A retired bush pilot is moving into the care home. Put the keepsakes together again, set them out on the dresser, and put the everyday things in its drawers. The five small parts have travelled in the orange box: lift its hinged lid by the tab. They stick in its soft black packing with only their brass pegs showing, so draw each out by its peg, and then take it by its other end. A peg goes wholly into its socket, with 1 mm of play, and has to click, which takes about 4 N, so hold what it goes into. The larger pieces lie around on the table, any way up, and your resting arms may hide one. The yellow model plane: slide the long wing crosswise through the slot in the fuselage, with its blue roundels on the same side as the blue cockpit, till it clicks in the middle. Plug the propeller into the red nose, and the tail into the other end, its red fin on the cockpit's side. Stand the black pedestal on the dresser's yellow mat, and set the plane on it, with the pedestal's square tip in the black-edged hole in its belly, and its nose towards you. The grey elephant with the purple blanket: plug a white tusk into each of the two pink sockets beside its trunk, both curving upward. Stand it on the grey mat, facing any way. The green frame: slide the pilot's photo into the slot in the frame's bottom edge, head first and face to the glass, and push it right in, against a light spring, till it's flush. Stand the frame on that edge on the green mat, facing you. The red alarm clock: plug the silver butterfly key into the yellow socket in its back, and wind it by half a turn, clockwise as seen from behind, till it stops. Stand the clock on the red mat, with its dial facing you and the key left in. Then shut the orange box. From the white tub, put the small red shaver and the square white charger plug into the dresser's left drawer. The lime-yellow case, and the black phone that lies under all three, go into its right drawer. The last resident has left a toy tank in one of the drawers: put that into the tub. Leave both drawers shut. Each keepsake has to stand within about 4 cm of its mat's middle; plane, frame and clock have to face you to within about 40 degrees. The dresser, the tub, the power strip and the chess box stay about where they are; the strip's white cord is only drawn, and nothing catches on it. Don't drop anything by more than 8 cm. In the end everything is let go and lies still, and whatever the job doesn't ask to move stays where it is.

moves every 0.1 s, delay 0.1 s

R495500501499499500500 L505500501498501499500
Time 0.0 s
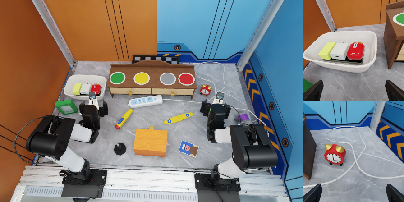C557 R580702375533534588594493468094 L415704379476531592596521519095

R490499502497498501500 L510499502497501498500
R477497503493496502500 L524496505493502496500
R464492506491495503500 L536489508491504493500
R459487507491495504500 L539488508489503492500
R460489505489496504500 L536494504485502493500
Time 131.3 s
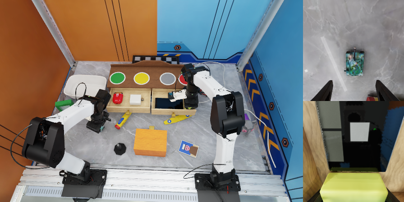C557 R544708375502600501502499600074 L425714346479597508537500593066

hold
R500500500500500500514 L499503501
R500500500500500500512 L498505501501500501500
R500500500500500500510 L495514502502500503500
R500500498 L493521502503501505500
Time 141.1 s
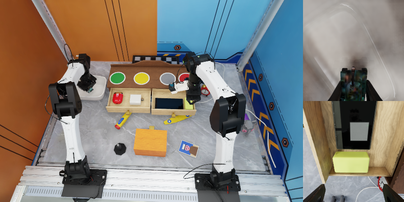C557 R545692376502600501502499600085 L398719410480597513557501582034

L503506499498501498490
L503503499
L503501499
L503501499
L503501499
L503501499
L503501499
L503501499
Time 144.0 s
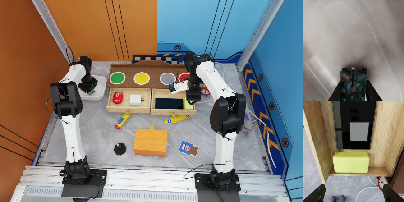C557 R545692376502600501502499600085 L398724410482598512557501582034

R498495489502510500500 L500499501501500500517
R496493482504517500500
R495489477507523500500 L501497499
R494485477511526500500 L501495498
R494486480513527500500 L504481496
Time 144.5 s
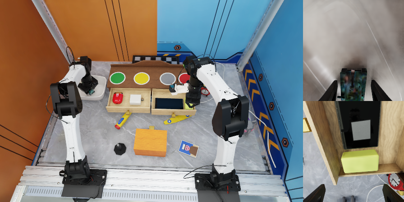C557 R545692371503600500515500599085 L398724410482598512557501582051

R496491483513529501500 L508468495
R497495488513528501500 L515456492501502500500
R498497491512526502500 L521445490502504501500
R498497494512522502500 L525441489504505501500
R498497496512520502460 L529442486504507502500
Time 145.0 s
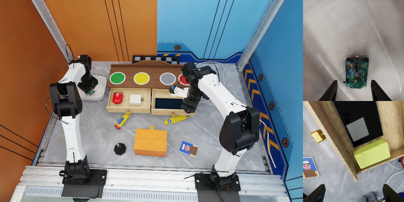C557 R543689362504599509543490590085 L400720407482598509558503581051

R498497496512519502460 L530448481502508502500
R498497496512519503460 L530455475500508503500
R498497498510515502461 L522466478499506503500
R498497499510515503470 L522469475499508503500
R498498499511516503491 L523469473500509504500
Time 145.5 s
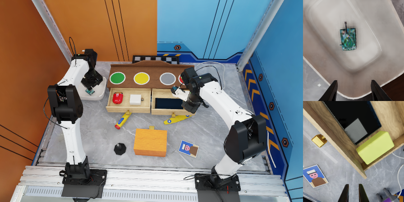C557 R542690358505598517562484576009 L412704402483598513566501575051

R499500496512517504500 L526467468500510505500
R499498499511514503500 L522468476501509504500
R498497501511514504500 L522470475502510504500
R498498502512515504500 L521476470502511505500
R498501499512516505500 L523479463501513505500
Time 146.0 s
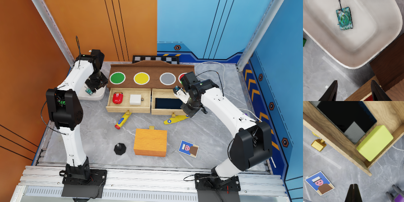C557 R542691356505597523574481564002 L422697392483598514575504566051

R498499500511513504500 L520478474503511505500
R498499502512514505500 L520477477506512504500
R498500503513515506500 L519480474507512504500
R498502501513516506500 L521482466507514504500
R498499503511513505500 L518481478507511503500
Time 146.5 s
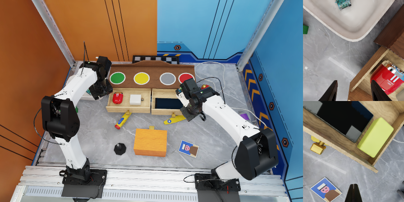C557 R541693352505595530584480551002 L430694378482597515584507553051

R497499505513515506500 L518482480510513503460
R498502504514517508500 L518485478511515503460
R499503502513516508500 L516489475511514503472
R498504502514519510500 L522489476514517502493
R497505505516522512500 L523493480518519501500
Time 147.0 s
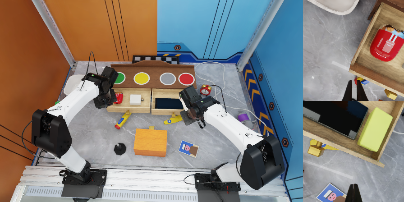C557 R541696350504593536592482535002 L438692365485596524593506537005

R497509503517524513500 L524504481519521501500
R498510504518525515500 L526508486521522500500
R498509510518524515500 L526513496522521499500
R498509516517523515500 L526516502523520499500
R497507531515517511500 L521514518521515498500
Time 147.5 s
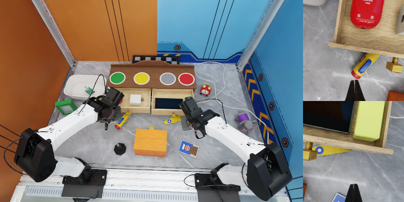C557 R541703346503589545599490512002 L445699353493592539599503512002

R497505542513512508500 L517510532518511498500
R496501551511507505500 L514498548516506497500
R497497556509505504500 L509495556512503498500
R493488561510502504500 L506491558509502498500
R491485562510500503500 L508483560509502496500
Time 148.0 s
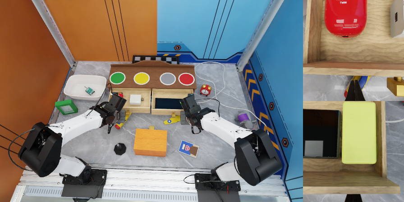C557 R542709358505587548600496497002 L449710361498587549600503499002

R492486546510499503500 L510481545509502496500
R492486546510499503500 L510481545509502496500
R493487547509499502500 L509482548508502496500
R494489542508500502500 L508484541507502496500
R495488542508499502500 L507484541507502496500
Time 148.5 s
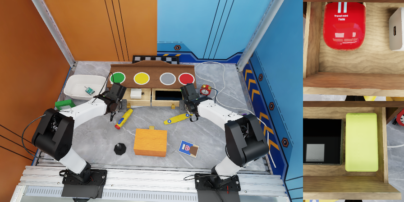C557 R542708374504586550600498496002 L450710376499586550600503498002

R495489537507499501500 L507484537507502497500
R496490539507500501500 L507485539506501497500
R496490537507500501500 L507485536506501497500
R497491531506500501500 L507486531506501497500
R498492526506500501500 L506486526506501498500
